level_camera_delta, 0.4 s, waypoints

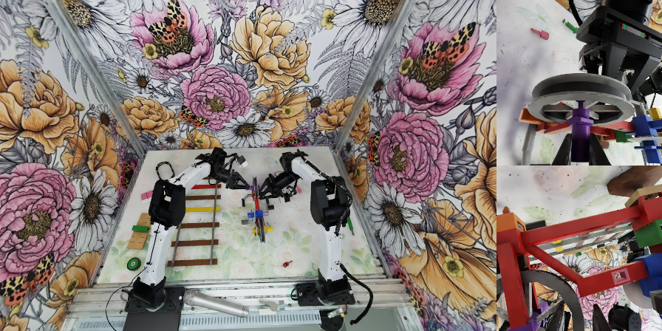R 52 761 458, -78 56 -27, 15 -25 -96, 24. L -10 756 501, 89 39 -24, 6 -60 -80, 15. Camera 885, 0 77 63, 100 0 0

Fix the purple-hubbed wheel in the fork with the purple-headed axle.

R544472514511494499501 L500500500500500500485
